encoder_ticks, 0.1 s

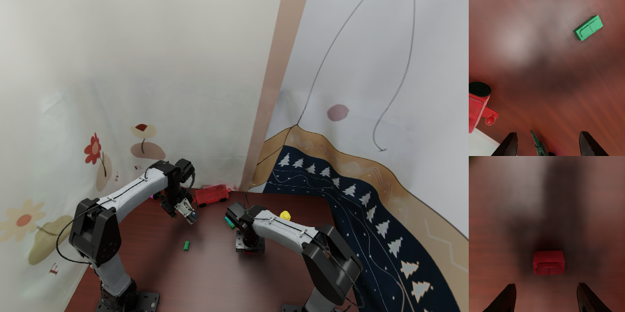R joints 48 98 64 -56 0 46, 197 -96 51, -1 -1 -100, 3 -100 1, 55. L joints -22 102 85 -74 0 106, 298 188 122, -2 0 -100, -79 62 2, 55. Camera -94 -54 865, 69 5 -72, 7 -100 1
2590,3167,2773,1411,2052,2568,55,1798,3207,3011,1208,2051,3254,55

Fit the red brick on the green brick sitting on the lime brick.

2587,3172,2770,1419,2051,2563,56,1797,3206,3012,1209,2047,3252,56
